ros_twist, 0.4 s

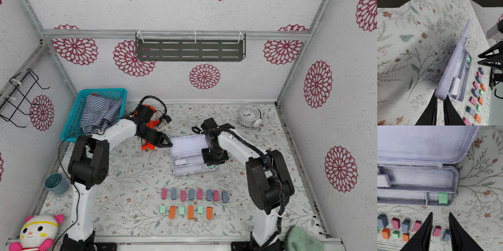R 334 -159 59, 7 5 -100, 18 -98 -4, 31. L 431 32 63, 1 -72 -69, -64 -53 55, 11. Camera -111 -50 875, 63 -1 -78, -1 -100 0

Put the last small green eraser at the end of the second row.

right_twist: {linear: {x: 0.002, y: -0.003, z: -0.022}, angular: {x: -0.06, y: -0.03, z: 0.01}}
right_gripper: {position: 0.030}
left_twist: {linear: {x: 0.000, y: 0.000, z: 0.000}, angular: {x: 0.00, y: 0.00, z: 0.00}}
left_gripper: {position: 0.006}
